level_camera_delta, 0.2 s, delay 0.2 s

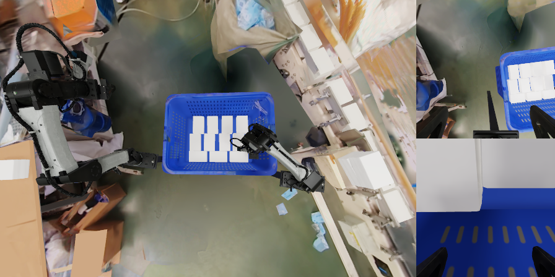R 257 1270 66, 16 99 -1, 1 1 100, 94. L -447 580 272, 7 89 46, 99 -2 -13, 94. Camera 1757, -6 99 12, 100 6 0

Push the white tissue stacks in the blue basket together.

R507511500500502496500
